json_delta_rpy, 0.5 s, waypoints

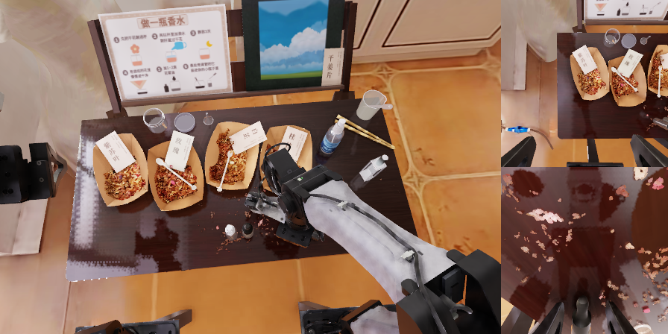R 214 -140 18, -2 -9 -100, 90 -43 2, 42. L 271 279 298, 46 1 -89, 3 -100 1, 92. Camera 99 -27 701, 36 -2 -93, -7 -100 0

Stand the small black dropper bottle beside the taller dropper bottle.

{"right": {"position": {"x": -2.5, "y": -3.5, "z": 11.1}, "rotation": {"roll": -16.5, "pitch": 8.9, "yaw": -1.9}}, "left": {"position": {"x": -0.1, "y": -0.1, "z": 0.1}}}
